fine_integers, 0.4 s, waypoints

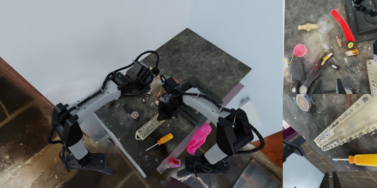R 201 -70 125, -26 47 -84, -10 -88 -46, 5. L 347 3 209, 48 -35 -80, -76 -62 -18, 19. Camera -107 -3 936, 49 3 -87, 3 -100 -2
20111,-6959,12506,-26198,480,3768,509,34747,271,20942,25728,-13187,9407,1853

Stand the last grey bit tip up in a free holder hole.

27231,-6473,15684,-23556,7424,7615,0,33908,-365,21221,25765,-13131,9486,1962
